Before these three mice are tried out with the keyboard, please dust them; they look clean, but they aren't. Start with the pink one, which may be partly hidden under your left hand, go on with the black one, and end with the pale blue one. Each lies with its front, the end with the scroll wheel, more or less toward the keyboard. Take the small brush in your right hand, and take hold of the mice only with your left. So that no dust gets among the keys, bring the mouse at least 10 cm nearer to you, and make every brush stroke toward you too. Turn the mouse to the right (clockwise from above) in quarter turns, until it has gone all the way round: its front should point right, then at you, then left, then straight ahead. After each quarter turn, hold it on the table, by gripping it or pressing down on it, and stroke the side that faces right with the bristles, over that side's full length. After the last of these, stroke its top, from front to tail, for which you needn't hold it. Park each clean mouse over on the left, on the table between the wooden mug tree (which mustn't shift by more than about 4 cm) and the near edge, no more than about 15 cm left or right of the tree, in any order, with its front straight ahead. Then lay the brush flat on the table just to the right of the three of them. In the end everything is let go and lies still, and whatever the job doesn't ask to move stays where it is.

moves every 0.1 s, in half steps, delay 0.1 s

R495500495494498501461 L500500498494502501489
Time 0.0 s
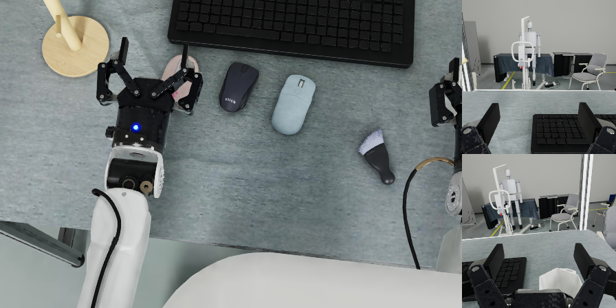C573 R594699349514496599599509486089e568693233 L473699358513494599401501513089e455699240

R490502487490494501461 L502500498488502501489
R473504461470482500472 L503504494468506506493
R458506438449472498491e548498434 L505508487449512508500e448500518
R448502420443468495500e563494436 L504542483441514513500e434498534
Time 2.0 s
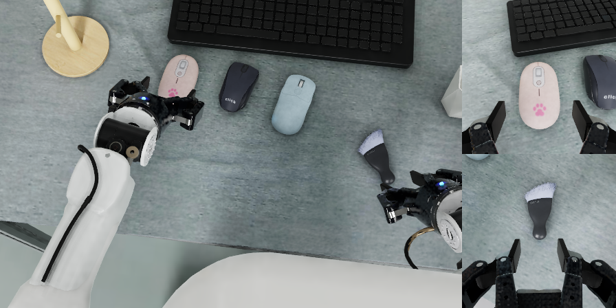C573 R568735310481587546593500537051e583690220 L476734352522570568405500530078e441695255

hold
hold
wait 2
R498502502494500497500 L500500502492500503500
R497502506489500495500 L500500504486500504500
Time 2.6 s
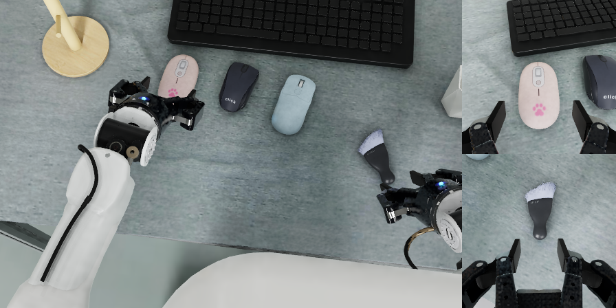C573 R568735310482587545593500538051e583690221 L476734352521571567405500530078e442695256

R494502519475500489500 L504502514471500510500
R491506527460500483500 L506506517455498513500
R487508540470500487500 L514508535465498510500
R488520536481500492500 L517520540475500507500e528450583
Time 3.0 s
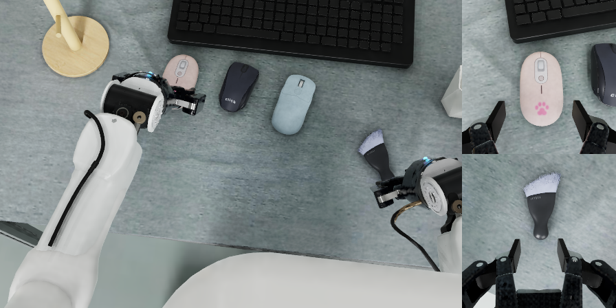C573 R566738314491597524593500538051e580690234 L476736355514587546404500529078e445689268

R494532517489500495500 L513536525484502504500e517464556
R495530511e508494517 L507534521
R500522502e513496507 L505530505
R506512501 L506516499
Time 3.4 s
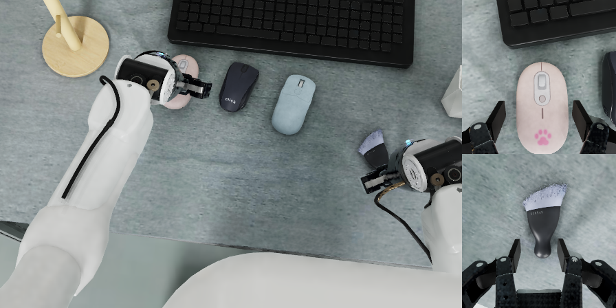C573 R565743316492598519593500538051e579689240 L477743359513591540404501529078e449684276

R502508502 L504506500500500500460
R502506502 L504504498500500500460
R502502500500502500460 L504502498500500500460
R500500500500500500460 L504502498500500500460e492498503
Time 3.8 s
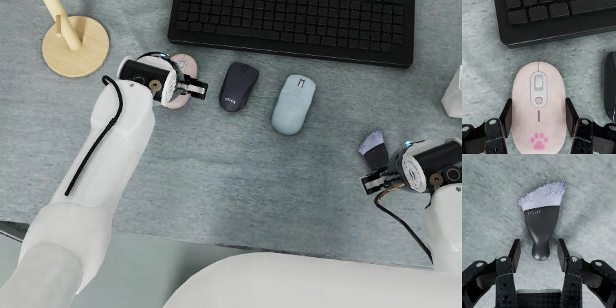C573 R565745316493598519593500538045e580689241 L477744359513591541404501529060e449684277

R500500500500500500462 L504502498500500500460e492498503
R500500500500500500473 L496502498500500502460
R500500500500500500473
R500500500500500500473
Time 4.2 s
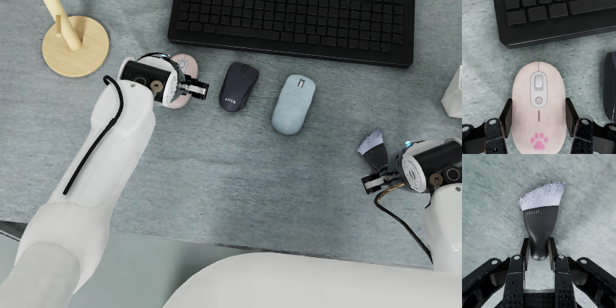C573 R565745316493598519593500538028e580689241 L478744359513590541404500529060e448684277

hold
hold
hold
hold
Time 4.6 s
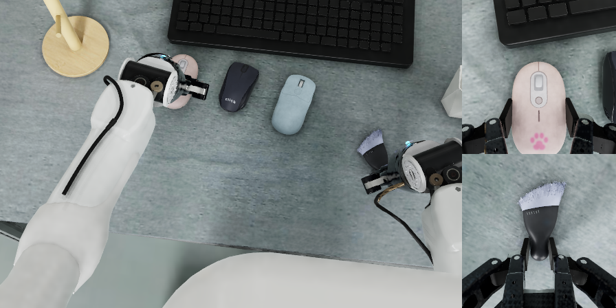C573 R565745316493598519593500538028e580689241 L478744359513590541404500529060e448684277

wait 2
R502496500 L499496494498502500490
R502492500 L499490490
R496486500 L499484462500520500490
R492484499500496500490 L500482434502540500490
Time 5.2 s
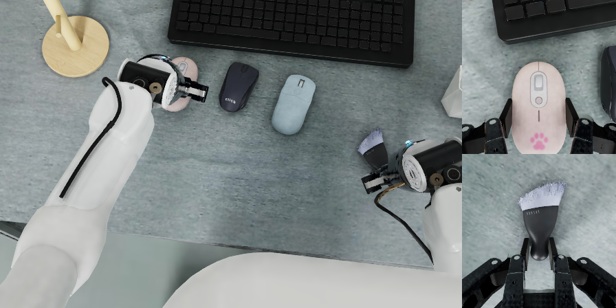C573 R565744316493598519593499538028e579689241 L479742356516591539406501535060e444686274

R468488498498484500490 L508496400502558500490
R449494496498474500490 L524502380500568500490
R435496498500468500490e500494520 L543504370500572502490
R431498498498466498490e501492524 L553502371500574502490
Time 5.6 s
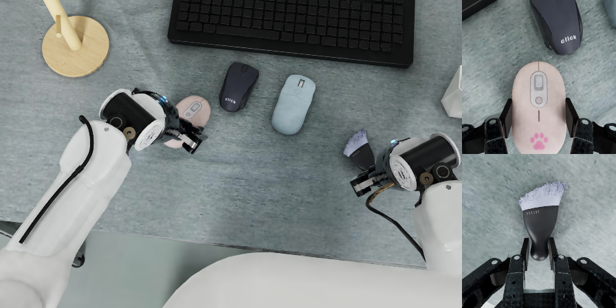C573 R556743315490598516585500553028e578689243 L484741332532591528433501575060e433690263

R436496500500466498490 L550500377500574500490
R433496498498466498490 L541500384502574500490
R431498496498466498490 L519506419502572500490e453470528
R427498499498464498490 L506510451500572500490e455454560
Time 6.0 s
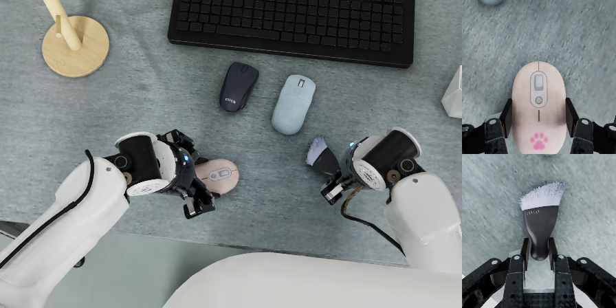C573 R544742314488598513572500570028e577688247 L493742310542590509476502597060e426690259

R429498498498464498490e488486538 L489506493504552503490
R429498498500466500490e493482543 L497500508504534502490
R440502501502468498490 L495500511502516502490e485452556
R445506498500470498490 L494500515504504502490
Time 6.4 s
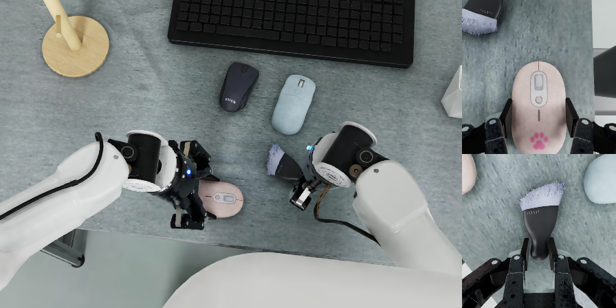C573 R529743313486599508552500586028e573686254 L493744305543590494510502599060e419681271

R460504501500480498490 L497502508
R478504503500490498490e506484530 L498504504e496482521
R492502503e515486522 L498504504e496482521
R509498507 L494504503
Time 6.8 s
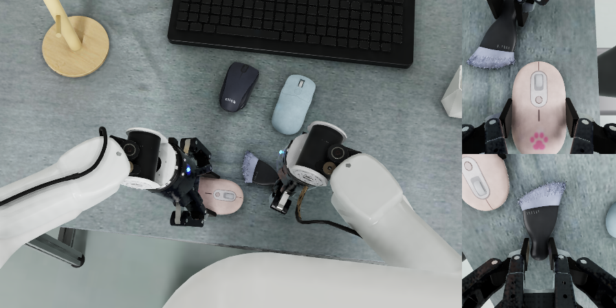C573 R522744312486599506541500591028e571684259 L494744306544590495511500599060e418677275

L494504503
L494504503
L494504503
L494504503
L494504503
L494504503
L494504503
L494504503
L494504503
L494504503
L494504503
R489500493 L494504503
R478500484500498500490 L494504503
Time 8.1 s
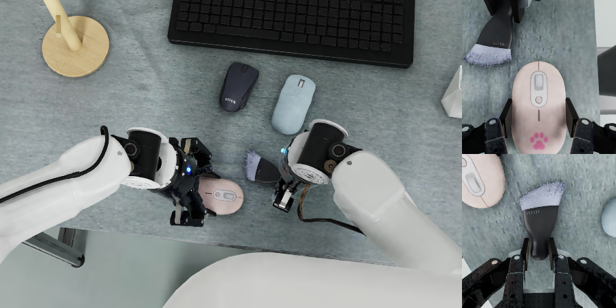C573 R522744313487599506541500591028e572683260 L494744306543590495511500599060e418676276

R471502479 L494504503e496480521
R473502479e500500502 L494504503e495474527
R489502475e516498498 L492504503
R507500477 L492504503
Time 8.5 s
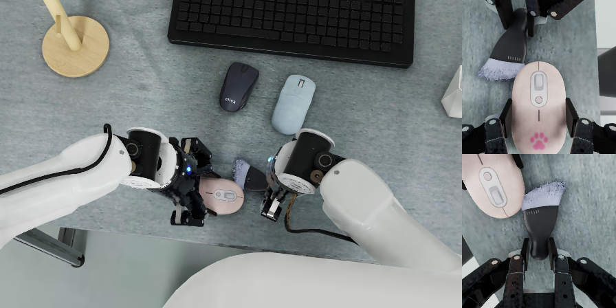C573 R518744309487599506540500592028e572684258 L494744306544590495511500599060e417673279

R512502466 L492504503
R509504455 L492504503e498476520
R506504449 L492504503e499472526
R502504449e527506475 L492504503
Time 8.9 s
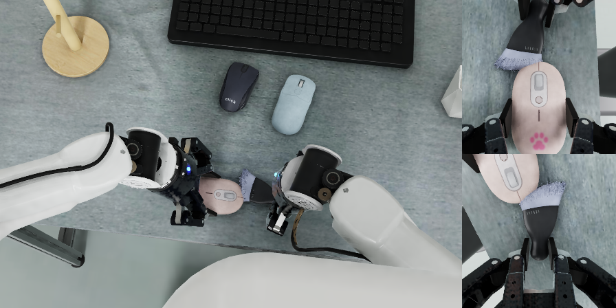C573 R520743303487599507540499592028e576684255 L494744306544590495510501599060e417671280

R496504448e524504479 L492504503
R492502453 L492504503
R486504453 L492504503e500482516
R481504456 L494504503e502478518
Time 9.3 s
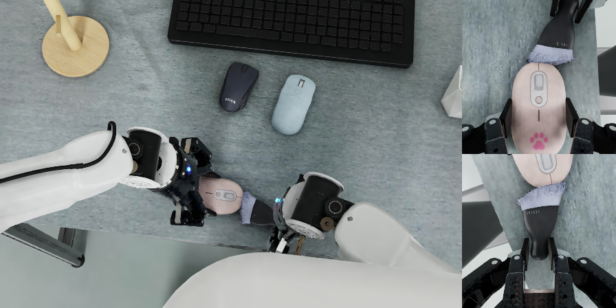C573 R520744294487599506540499592028e579686251 L494744306544590495511501599060e417669282

R476502465 L492504503
R473500473 L494504501
R491500479e510496503 L494504501
R512500482e529492503 L494504501
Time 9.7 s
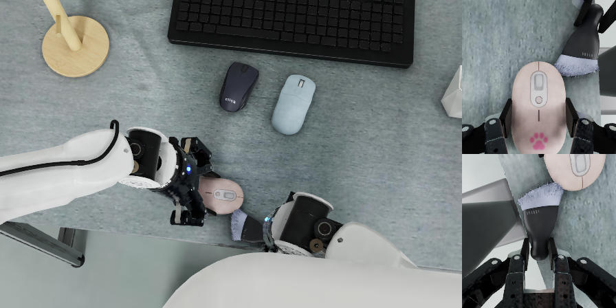C573 R516744286486599505540501592028e579687247 L494744306544590495511500599060e417666285

R534500494 L494500501500504504490e504482516
R537500494 L494498501500508504490e505476522
R534502498 L494490501500532502490
R530502502 L498484502500552500490
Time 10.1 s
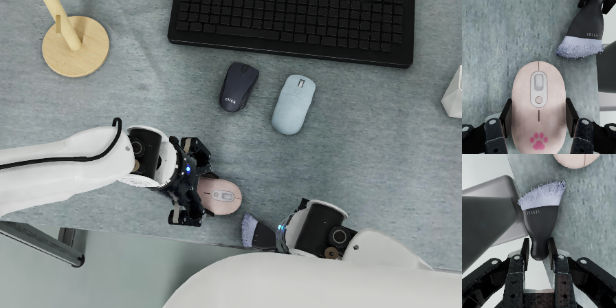C573 R523744285487599506539500592028e585685247 L492744305541590489522502598060e420662289

R517500510 L505486507504564500490
R508500517e511488521 L507490507504572498490e593394586
R501500524e507486527 L502488514504576502490e616392579
R505500528 L498488520508580503490
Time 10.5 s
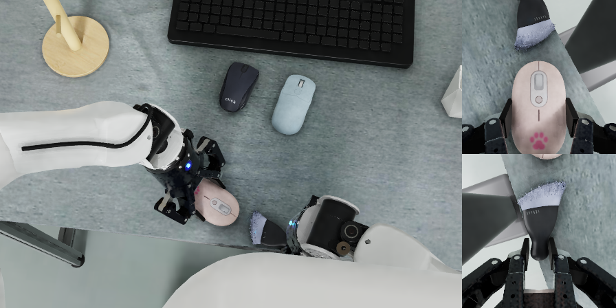C573 R525744287486599505540500592028e587684248 L492744303535589472560502580060e430652298

R503500524 L502490514506578501490
R501500522 L505494505502576502490e596470513
R499500524 L504496503502576502490e599474506
R499500526 L505496505502578502490
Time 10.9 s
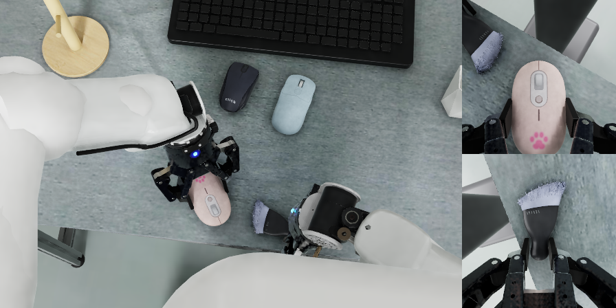C573 R526744291487599506539500592028e587682252 L491743305515590460593500535060e449643304

R501498526 L504500503502566500490
R501498526e503488522 L506502501502556500490
R501500524e501488522 L502502500500532500490
R503500526 L504504502500512500490
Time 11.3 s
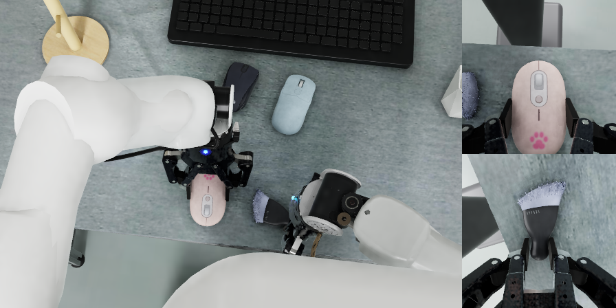C573 R526744297486599506540500592028e587681256 L491743305496591458600500490060e462642303

R501500522 L502504502
R499498524 L504504498
R501498524 L504502498
R501498526
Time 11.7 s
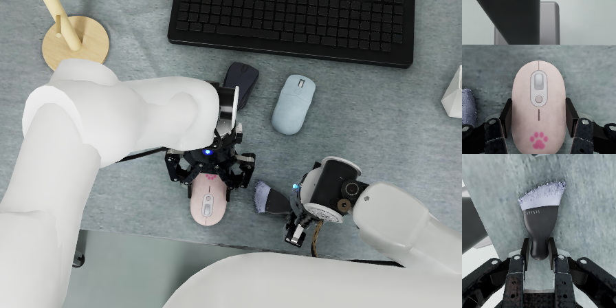C573 R527744301487599506539500592028e586679259 L491744306495591458599500490060e464642302

R499500524 L502492498500502500517
R499500524 L502484498500502500517
R501498524 L502462502500500500515
R501498526 L502446504e477454513
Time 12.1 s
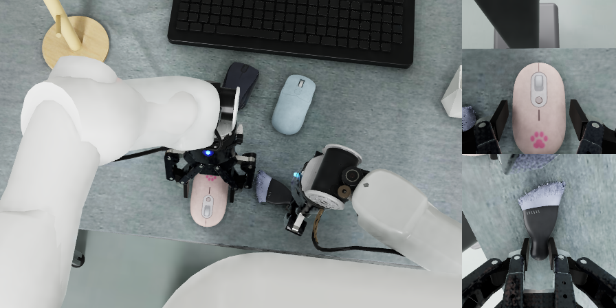C573 R527744305487599506539500592028e585678261 L491741305495590457599501489076e462640303

R499498526 L503456508502480500500e467468512
R499498524 L505476507500460498500
R499498524 L503490506498442496466
R501500524 L505496505496430497466
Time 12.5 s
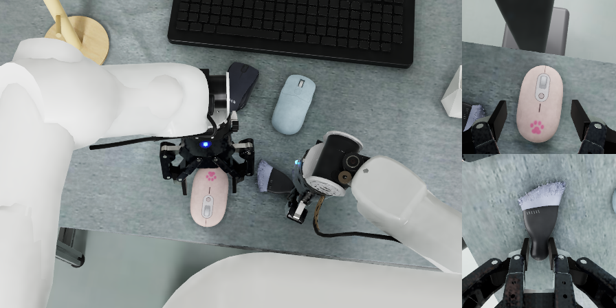C573 R528744309487599506539500592028e583677264 L492735306504590457600500510070e456635305

R501500524 L500500504496428497477e440500501
R501498524 L502500504497426494494e441496499
R499498524 L497498508498428496500
R499498522 L499496508498428496500
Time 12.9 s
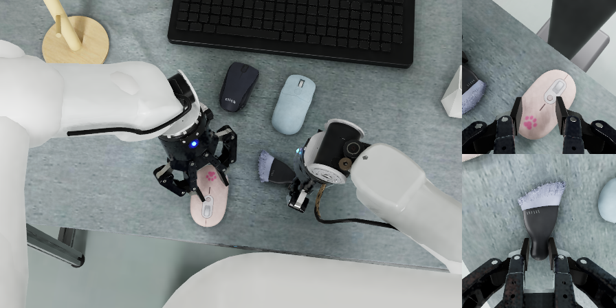C573 R528744314487599506539500592028e582676266 L493735307532589467575498566042e441636304

R494498517 L500498504497428494500
R491498513 L500498502499428494500
R477500509 L500504502499432494500e448512486
R465500508 L500508502499436494500e458520485
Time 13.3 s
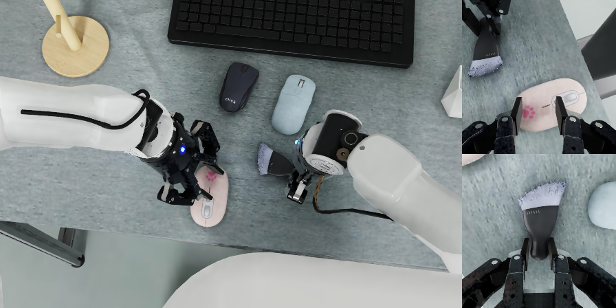C573 R527744316487599506540500592028e579675268 L494735309546587486536496593042e430638302

R454498505 L498510500500460498500
R452500506 L501506494498482498500
R460500505 L504502500500494498500
R470500504 L502502500
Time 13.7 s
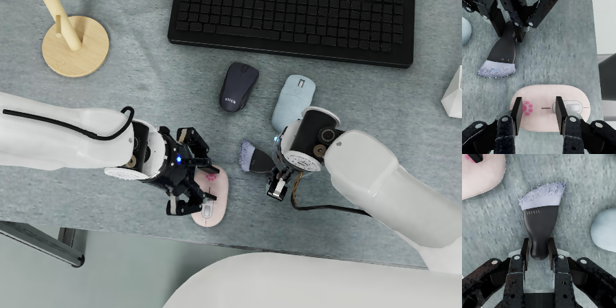C573 R518744317486599506540500592028e573675270 L494737309550587498511496599042e425641300

R484500504 L502502502
R494500503 L502502500
L502504500
L502506498
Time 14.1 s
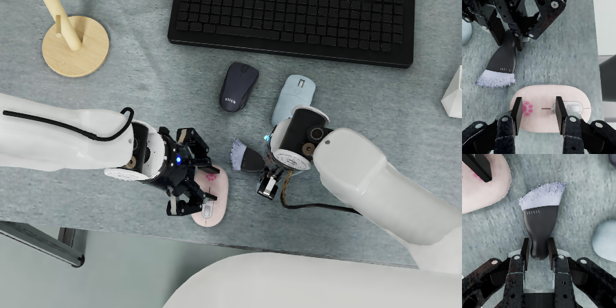C573 R517744318486599506540500592028e570675271 L494738309551586498511496599042e425642300

L502506498
L500504498
L500504498
L500506496
L500506496
L500504496
L500504496
L500504496
L500504496
L500504496
L500504496
L500504496
L500504496
R491500493 L500506496
R480500488 L500506496
R476500481 L500506496
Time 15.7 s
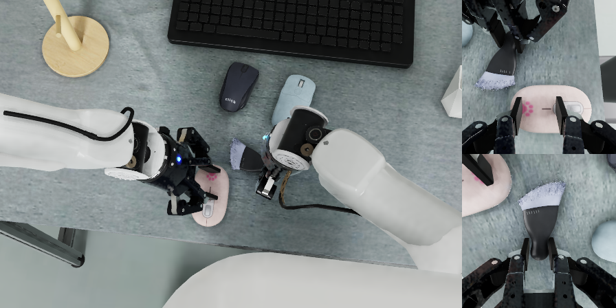C573 R515744318487599506540499592028e570675271 L494738310551586498511496599042e425642300

R478500481 L500506496
R491502475 L500506496
R502502468 L500506496
R510504452 L500506496
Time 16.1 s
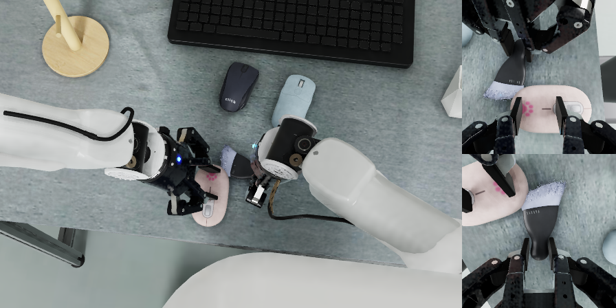C573 R513743313487599507540499591028e570677268 L494738310551586498511496599042e425642300

R509504441 L500506496
R504504435 L500506496
R498502434 L500506496
R494502432e525512473 L500506496
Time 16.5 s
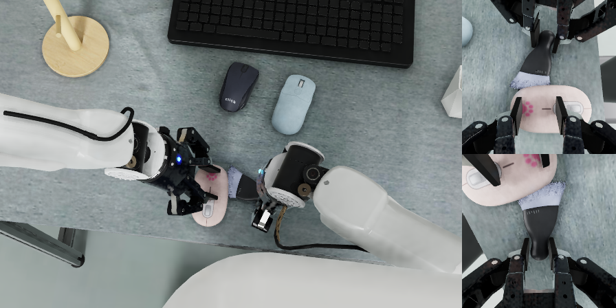C573 R515744302487599507541499591028e575680262 L494738310551586498511496599042e425642300

R492502432e521510475 L500506496
R488502433 L500506496
R484502435 L500506496
R481500440 L500506496
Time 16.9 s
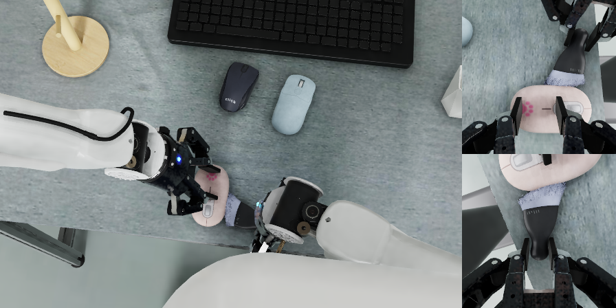C573 R513744290487599507541499591028e578683257 L494738310551586498511496599042e425642300

R478500448 L500506496
R475500461 L500506496
R474500469 L500506496
R501498476e514496502 L500506496
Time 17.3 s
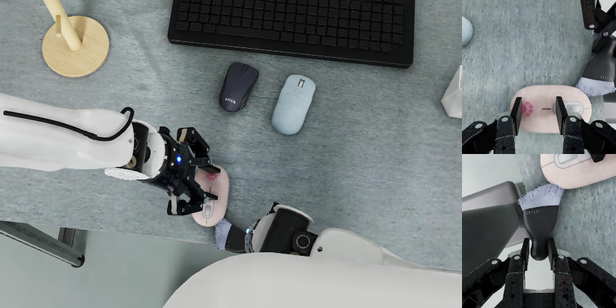C573 R509744283487599506540499592028e578684254 L494738310551586498511496599042e425642300

R528498479e538490499 L500506496
R559500489 L500498496
R567502488 L500488496
R564502498 L500472496498494502500
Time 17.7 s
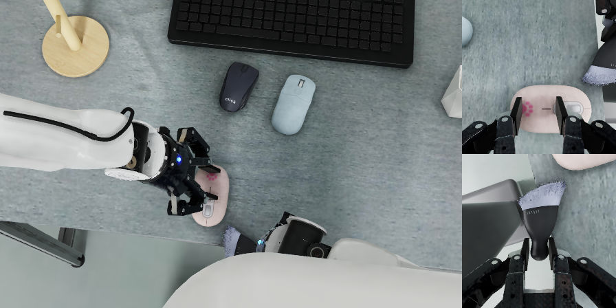C573 R517744279486599507539499592028e585683253 L494737309550586498511496599042e424641300

R555502508 L500456502496486502500
R534500530 L502466500492464503536
R518498546 L502482496488444503536
R509498559 L500496484482436502525
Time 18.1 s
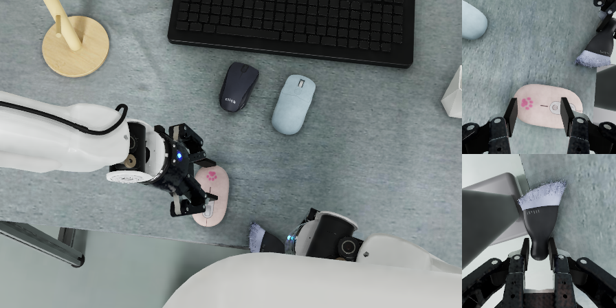C573 R525744284487599506540500592028e590680253 L493732309547588506484502599071e421640299

R505498560 L500498484480432502507
R507498562 L500498484480430498500e477548475
R507496562 L502498484479432496500e476556471
R507496562 L500502480479432492500
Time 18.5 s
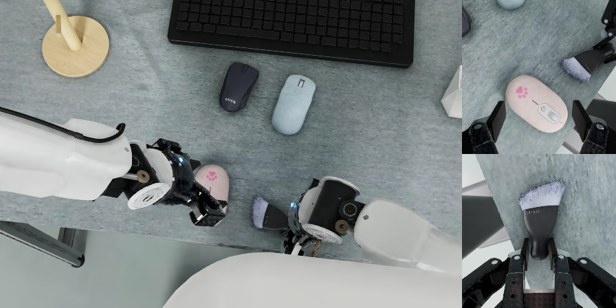C573 R526744296487599506539500592028e588678259 L492732307540590516437515576078e417648295

R505496560 L504498481481432490500
R505498560 L502498482482432488500
R507498558 L502498484484432486500
R505496544 L500502484486442486500
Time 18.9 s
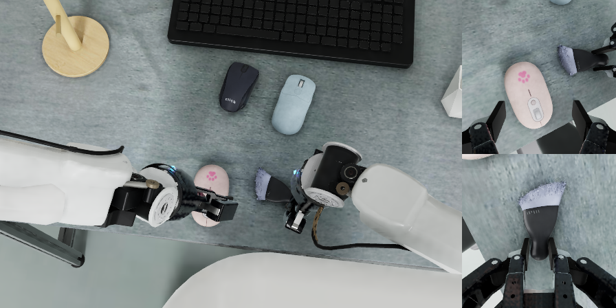C573 R527744306487599506539500592028e586675265 L492731305537590524412526539078e414658288

R504496530 L502502486490450487500
R500498514 L501500490495472493500
R499498506 L507500491497492494500
L504496502
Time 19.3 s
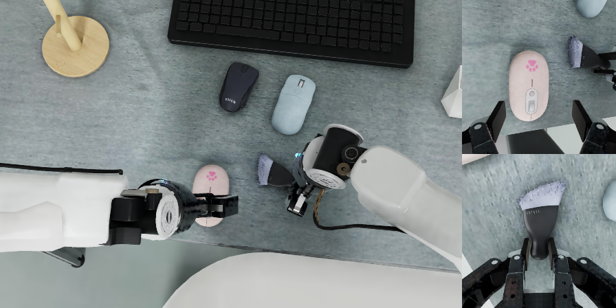C573 R528744311487599506540500592028e584674268 L492732302535589529406534510078e412669280

L504496503
L502496504
L502496504
L502496504
L502498502
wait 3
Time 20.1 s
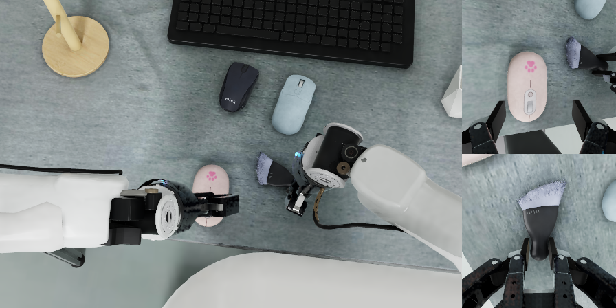C573 R528744311487599506540500592028e584674268 L492732302536589529407534510078e413668280

L500498500503498506500
L500498500503498512500
L501498506511500529500
L498500514522498546500
L500514530524502548500e641424588
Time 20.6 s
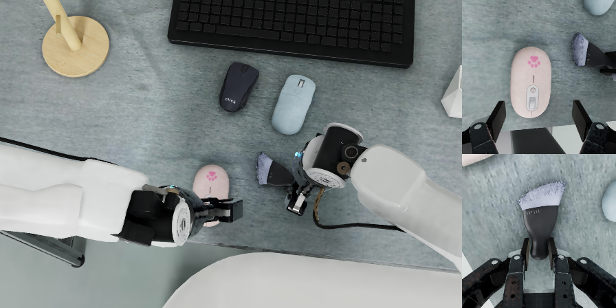C573 R528744311487599506540500592028e584674268 L492733301521592533402520507078e423660291

L501530540523504544500e629454555
L508540535515504520500
L504554516
L498544504
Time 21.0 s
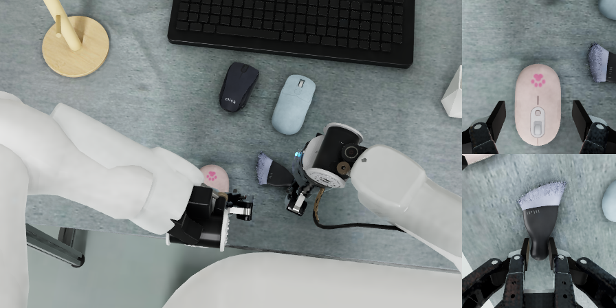C573 R528744311487599506540500592028e584674268 L492741308505590543400501509078e441654300

L500526498e529488507
L500512496498500500460e523482509
L501500506502502502460
L498500502500500502460
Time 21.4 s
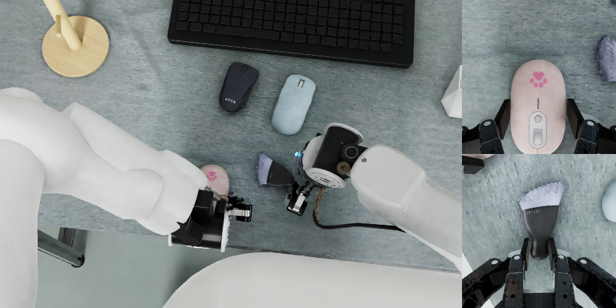C573 R528744311487599506540500592028e584674268 L492744307505591542400501510060e445653300

L498502500500500500460
L498502500500500500460
L498502500500500500460
L498496500500508502490
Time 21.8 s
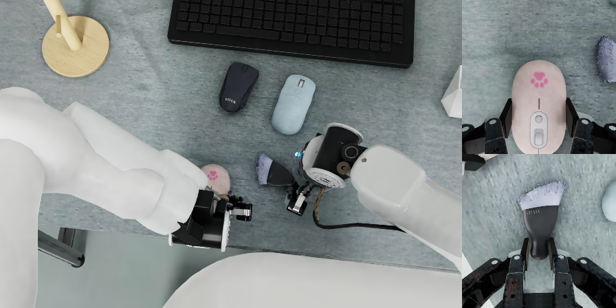C573 R528744311487599506540500592028e584674268 L492744307505590542400501510060e445653300

L498492500500516502490
L500490500500538500490
L502488502500560498490e521430524
L498490504500570502490e525424521
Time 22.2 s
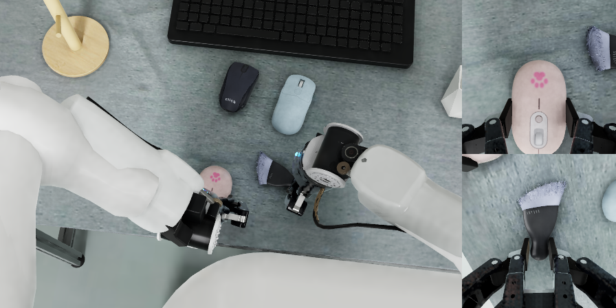C573 R528744311487599506540500592028e584674268 L492743306516591538407502536060e446646302

L501490508502574502490
L500496504502574500490
L498496502502574502490
L498498504502574502490
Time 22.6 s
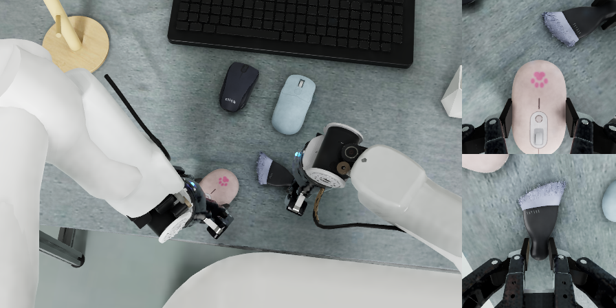C573 R528744311487599506540500592028e584674268 L493743306535591524440502580060e450635305

L500498504502576502490e488482503
L498500504502574502490e474494501
L495504505500568500490
R494500501 L494506503500556500490
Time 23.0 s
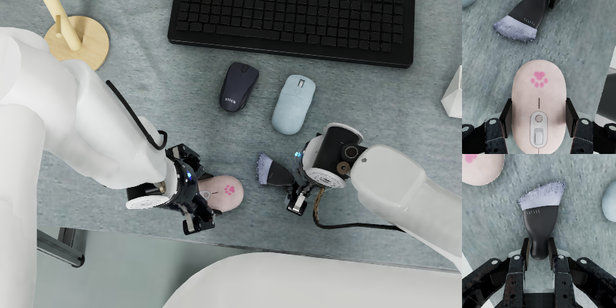C573 R528744311487599506540500592028e584674268 L493743306542591502491501600060e450632306

R488500501 L500504504502544500490e490508499
R482500502 L502506502502524500490e470516500
R480500502 L500506502
R486500502 L500506498
